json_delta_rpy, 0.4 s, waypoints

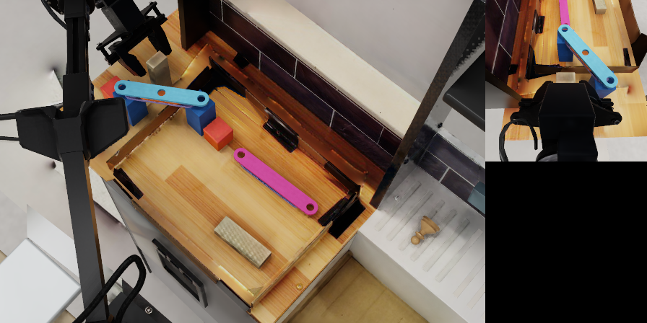R 325 255 63, -6 -70 -71, -100 9 0, 39. Camera 28 -152 857, 30 25 -92, 64 -77 0

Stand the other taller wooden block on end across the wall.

{"arm": {"position": {"x": -9.3, "y": -2.1, "z": 46.1}, "rotation": {"roll": 1.8, "pitch": -1.7, "yaw": 1.1}, "grip": 0.87}}
